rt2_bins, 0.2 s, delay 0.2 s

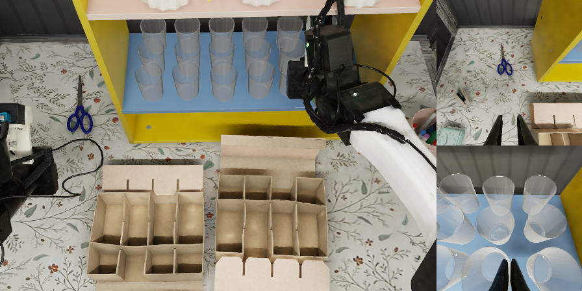R 498 -181 222, 78 1 -63, 2 -100 1, 4. L 332 296 204, 78 -1 -63, -1 -100 0, 15. Camera 2 -8 869, 46 0 -89, -1 -100 0

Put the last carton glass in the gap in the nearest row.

0 129 127 128 128 127 128 255 128 128 128 128 128 128 216
